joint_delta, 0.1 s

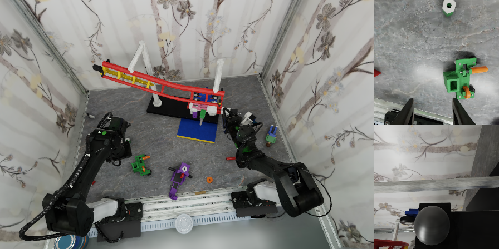R joints 15 69 18 51 3 93, 359 -215 208, 98 21 -3, -3 2 -100, 19. L joints -15 73 60 -71 -7 -27, 218 273 142, 13 11 -98, 21 -97 -8, 46. Camera -129 -4 961, 50 -3 -86, -10 -99 -2

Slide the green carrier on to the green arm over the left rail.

R503499500508505498485 L500499500500500500501
